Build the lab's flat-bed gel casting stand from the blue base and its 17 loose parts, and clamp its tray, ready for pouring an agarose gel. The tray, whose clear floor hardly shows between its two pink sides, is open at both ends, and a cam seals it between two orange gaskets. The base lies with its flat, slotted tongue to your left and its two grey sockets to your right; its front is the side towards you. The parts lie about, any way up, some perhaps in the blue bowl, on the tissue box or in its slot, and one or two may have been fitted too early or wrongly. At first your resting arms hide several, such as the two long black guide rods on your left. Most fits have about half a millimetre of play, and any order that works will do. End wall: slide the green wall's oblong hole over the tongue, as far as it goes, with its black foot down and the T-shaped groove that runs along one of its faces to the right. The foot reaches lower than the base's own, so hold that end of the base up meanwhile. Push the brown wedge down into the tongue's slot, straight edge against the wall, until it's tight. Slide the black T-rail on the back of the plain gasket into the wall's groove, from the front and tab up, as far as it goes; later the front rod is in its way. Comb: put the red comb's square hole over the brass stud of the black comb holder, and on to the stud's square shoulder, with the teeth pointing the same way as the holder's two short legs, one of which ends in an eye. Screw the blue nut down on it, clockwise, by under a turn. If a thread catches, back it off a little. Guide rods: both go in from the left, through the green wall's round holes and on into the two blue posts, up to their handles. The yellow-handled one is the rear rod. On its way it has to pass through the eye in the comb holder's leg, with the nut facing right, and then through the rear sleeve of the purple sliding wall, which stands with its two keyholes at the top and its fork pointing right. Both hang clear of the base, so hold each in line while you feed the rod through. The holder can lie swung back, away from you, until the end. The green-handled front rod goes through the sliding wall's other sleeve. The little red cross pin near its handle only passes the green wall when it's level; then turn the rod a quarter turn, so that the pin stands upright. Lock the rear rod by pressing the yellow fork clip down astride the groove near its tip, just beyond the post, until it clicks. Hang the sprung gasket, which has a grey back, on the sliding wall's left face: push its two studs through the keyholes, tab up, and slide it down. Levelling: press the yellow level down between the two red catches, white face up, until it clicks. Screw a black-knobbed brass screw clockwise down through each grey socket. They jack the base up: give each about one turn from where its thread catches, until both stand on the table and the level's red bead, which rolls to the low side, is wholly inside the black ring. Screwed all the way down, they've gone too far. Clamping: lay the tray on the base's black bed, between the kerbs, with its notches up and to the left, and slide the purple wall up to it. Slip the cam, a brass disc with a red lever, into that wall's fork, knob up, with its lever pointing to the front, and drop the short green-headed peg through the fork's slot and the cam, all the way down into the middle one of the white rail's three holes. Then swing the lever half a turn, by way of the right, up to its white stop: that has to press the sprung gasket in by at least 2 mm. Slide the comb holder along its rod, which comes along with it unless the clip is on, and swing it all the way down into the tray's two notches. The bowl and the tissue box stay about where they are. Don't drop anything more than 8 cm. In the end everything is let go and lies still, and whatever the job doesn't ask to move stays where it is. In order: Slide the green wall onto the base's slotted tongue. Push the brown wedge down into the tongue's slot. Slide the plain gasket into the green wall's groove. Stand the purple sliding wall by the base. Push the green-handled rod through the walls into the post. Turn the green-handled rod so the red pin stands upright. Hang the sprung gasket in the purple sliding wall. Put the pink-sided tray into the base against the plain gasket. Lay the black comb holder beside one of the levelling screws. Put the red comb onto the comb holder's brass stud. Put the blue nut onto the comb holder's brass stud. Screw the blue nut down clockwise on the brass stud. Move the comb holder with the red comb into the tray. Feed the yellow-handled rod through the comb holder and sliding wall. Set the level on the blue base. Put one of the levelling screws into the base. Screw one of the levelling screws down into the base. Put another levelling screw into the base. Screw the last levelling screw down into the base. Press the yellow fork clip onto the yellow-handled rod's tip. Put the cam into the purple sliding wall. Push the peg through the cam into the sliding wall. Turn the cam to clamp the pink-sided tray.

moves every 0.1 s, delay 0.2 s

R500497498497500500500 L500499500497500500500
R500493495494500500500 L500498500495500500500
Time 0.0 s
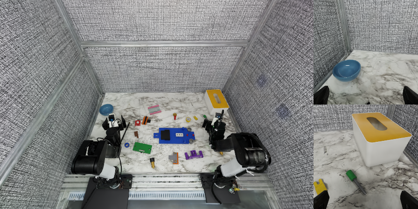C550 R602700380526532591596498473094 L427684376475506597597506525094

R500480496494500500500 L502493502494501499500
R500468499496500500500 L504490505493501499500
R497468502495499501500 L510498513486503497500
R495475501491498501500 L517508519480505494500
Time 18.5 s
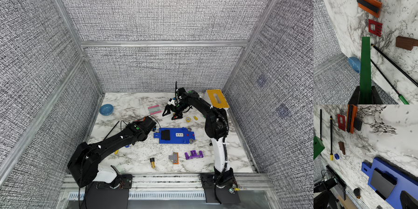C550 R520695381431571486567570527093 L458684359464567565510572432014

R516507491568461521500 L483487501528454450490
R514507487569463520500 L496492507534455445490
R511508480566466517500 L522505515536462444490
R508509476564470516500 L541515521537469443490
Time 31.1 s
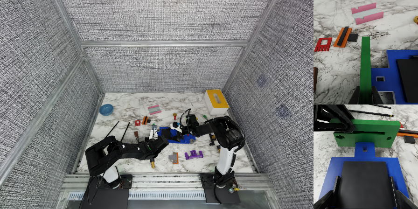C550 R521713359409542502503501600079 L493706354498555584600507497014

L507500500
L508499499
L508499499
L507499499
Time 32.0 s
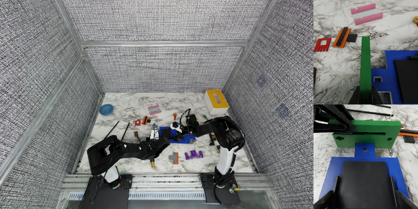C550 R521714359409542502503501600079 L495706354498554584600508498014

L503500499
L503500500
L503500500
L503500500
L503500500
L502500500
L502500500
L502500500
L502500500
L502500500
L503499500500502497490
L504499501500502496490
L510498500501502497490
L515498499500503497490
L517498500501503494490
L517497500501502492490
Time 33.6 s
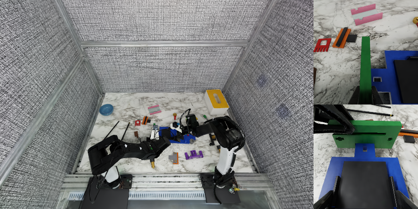C550 R521714359410543502503501600079 L495706354497554584600508498014

L510497500501501493490
L507498501500500494490
L508498501501499497490
L509498500501499500490
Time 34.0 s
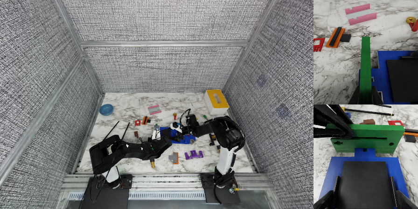C550 R521714359409542502503502600079 L498706354501554584600505496014

L513498500
L512498500
L510498500500500497490
L509497500500500494490
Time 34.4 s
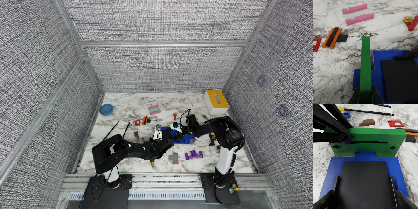C550 R521714359409542502503501600079 L501707354501554584600506495014

L507497500500499493490
L507497500500499494490
L508498500501499497490
L510498500501499500490
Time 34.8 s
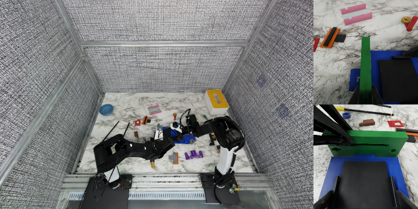C550 R521714359409542502503501600079 L502707354501554584600506495014

L513498500
L512497500
L509497500500500497490
L507496500500500494490
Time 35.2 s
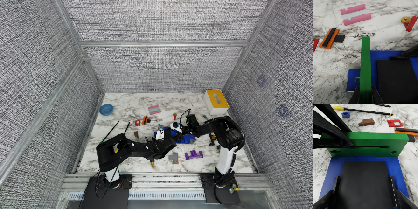C550 R521714359410543502503501600079 L504707354498554584600509497014

L507496500500500493490
L507497500500500493490
L507497500500500494490
L507497500500500493490
L507496500500500493490
L507497500500500494490
L507497500500500494490
L507497500500500494490
L507497500500500494490
L507497500500500494490
L507497500500500494490
L507497500500500494490
L507497500500500494490
L507497500500500494490
L507497500500500494490
R499503499500500498490 L505499501501500494490
R499507499501500496490 L504501501501500494490
R498508499501500496490 L502503501501500494490
R498508499501500496490 L501505501501500495490
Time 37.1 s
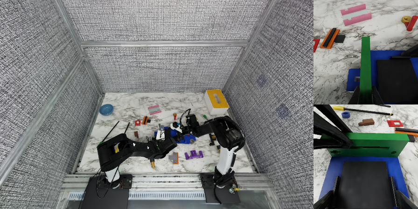C550 R521714359410543503503501600079 L504707354498554584600508497014

R498507499501500496490 L499506500501500497490
R498506499500500497490 L498507500
R498506499 L499506500
R499505499 L499505500
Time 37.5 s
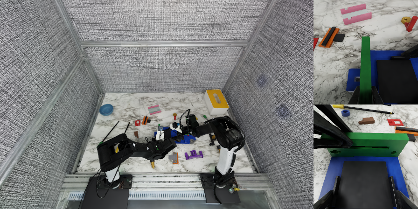C550 R521715359410544503503500600079 L503708354499553585600506497014

R499505499 L499505501
R499505499 L499504501
R499504499499500498516 L499504501500500499517
R499504499499500498516 L500504501500500500517
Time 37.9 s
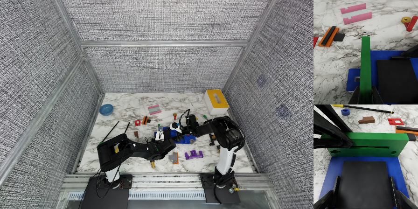C550 R521715359411545503503499600079 L503708354500553585600505497015

R500504500499500498514 L499503501500500500514
R512525493491504492500 L493503501501499504500
R519544487483507488500 L492503501501499504500
R518545486481507487500 L492503501500499505500
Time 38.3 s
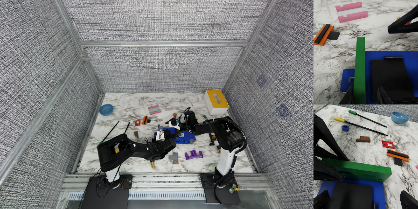C550 R515704363406535503497483598093 L505709353504554584600501495030

R516540488483506488500 L490498489499498506500
R513529493487505490500 L487494478499497507500
R509519494490504493500 L486489475498498509500
R506511494493502496500 L485482479497497508500
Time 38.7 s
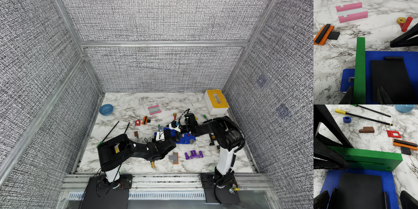C550 R518712360409542503500493600093 L505709351503554584600502495030

R514504492493500497500 L478471494494494510500
R524497490493499497500 L471466506491492512500
R526491495492501496500 L454461520486488514500
R521483497492502495500 L436460529481485515500
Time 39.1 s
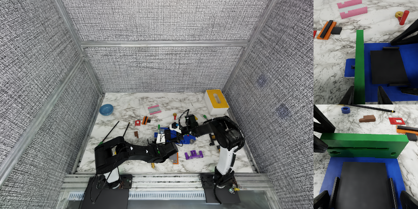C550 R523717359412547502503500600093 L506703348501558582600504496030

R506478507486507488500 L420466531477483514500
R496475517480512480500 L414472525474484512500
R479470528477520473460 L410482515472485508500
R467469528476527467460 L410487507471486504500
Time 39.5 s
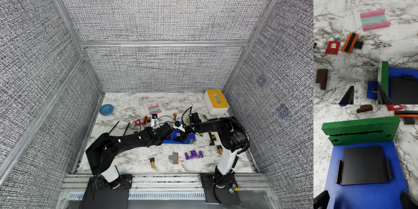C550 R528713362418557502511512599093 L489690363484569570598506516030

R457476520478534466472 L410492498472486500500
R456486515481540465492 L412494492474486496500
R456497507487546468500 L415500483476486492500
R454497505494549472500 L418503478478486488500
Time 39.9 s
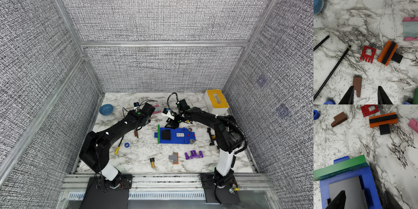C550 R511701373439579509538519591047 L461687372474584548593508536030

R450495499504550480500 L423508472482486486500
R447492497512551486500 L429511469485486485500
R445494489519550495500 L444513464489488487500
R443494486524548502500 L457517460489490489500
